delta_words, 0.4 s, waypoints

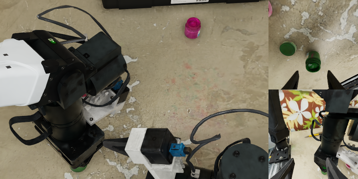R -39 528 219, -96 5 29, 29 1 96, 60. L -102 656 300, -1 100 -1, 69 0 -72, 51. Camera 716, 0 84 54, 100 0 0

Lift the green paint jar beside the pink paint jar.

R right 0 close 1 L right 3 down 25 away 2 tipaway 0 open 1
